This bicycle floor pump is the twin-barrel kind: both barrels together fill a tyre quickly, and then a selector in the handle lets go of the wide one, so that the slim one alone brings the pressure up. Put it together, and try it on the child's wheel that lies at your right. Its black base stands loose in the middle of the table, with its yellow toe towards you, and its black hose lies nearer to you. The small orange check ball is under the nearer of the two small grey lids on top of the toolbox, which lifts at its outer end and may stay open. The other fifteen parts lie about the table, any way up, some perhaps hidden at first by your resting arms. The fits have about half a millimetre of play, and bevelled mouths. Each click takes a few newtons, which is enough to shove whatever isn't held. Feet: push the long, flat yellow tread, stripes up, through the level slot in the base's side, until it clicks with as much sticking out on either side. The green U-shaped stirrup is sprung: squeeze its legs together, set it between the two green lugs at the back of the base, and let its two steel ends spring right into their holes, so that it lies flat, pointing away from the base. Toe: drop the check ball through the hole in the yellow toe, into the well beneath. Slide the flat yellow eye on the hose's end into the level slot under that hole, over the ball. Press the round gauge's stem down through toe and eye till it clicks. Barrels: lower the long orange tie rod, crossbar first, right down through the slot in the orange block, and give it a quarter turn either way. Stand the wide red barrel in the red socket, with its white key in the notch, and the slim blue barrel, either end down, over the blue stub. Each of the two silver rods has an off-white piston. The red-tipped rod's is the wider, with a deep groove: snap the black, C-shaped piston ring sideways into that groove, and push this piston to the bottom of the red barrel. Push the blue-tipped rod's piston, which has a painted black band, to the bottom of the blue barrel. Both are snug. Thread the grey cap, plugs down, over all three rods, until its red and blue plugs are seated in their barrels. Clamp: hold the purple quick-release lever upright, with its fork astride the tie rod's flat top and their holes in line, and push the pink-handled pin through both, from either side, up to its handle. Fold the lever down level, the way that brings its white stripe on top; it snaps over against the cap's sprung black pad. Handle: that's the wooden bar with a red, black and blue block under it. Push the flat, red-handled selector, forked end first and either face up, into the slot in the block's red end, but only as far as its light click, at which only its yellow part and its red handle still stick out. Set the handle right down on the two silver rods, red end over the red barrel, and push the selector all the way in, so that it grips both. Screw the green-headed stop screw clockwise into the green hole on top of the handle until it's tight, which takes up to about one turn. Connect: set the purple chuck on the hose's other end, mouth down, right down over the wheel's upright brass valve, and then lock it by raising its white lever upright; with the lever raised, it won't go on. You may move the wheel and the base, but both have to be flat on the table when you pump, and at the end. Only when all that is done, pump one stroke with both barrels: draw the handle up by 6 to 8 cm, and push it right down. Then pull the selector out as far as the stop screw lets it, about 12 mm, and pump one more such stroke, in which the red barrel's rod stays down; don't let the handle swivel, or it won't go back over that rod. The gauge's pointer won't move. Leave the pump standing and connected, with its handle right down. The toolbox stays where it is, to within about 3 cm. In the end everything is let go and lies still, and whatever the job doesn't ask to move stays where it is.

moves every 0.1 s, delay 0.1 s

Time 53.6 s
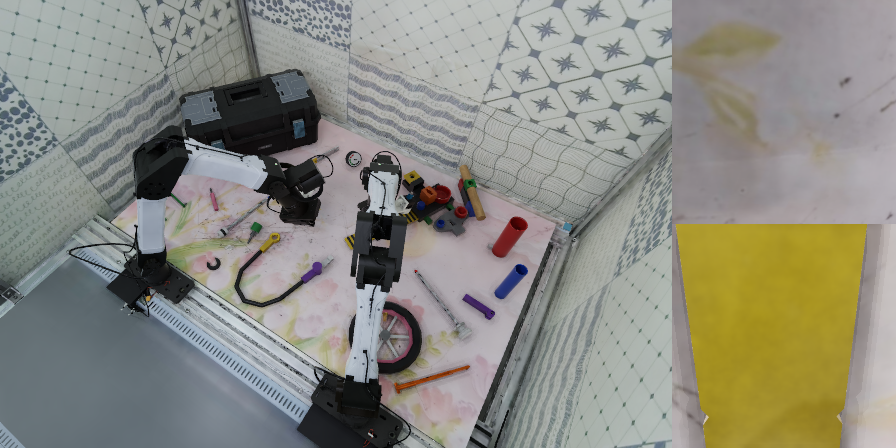C557 R528740400500600501544501410039 L483736405532594508593470477000

R497501499499507500490
R497501499499507500490
R496501499500507501490
R496501499500507501490
R496501499500507501490
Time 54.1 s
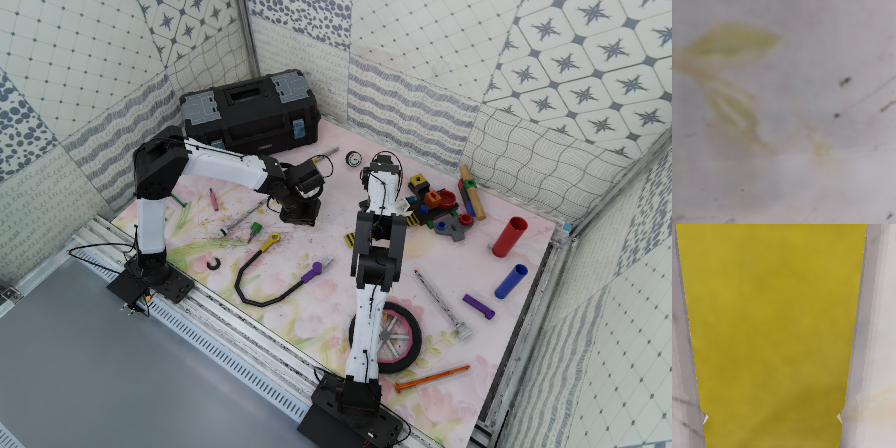C557 R528740400500600501535501407039 L483736405532594508593470477000

R495501499499506501490
R495501499499506501490
R495501500500506501490
R494500499499506501490
R494500500499506501490
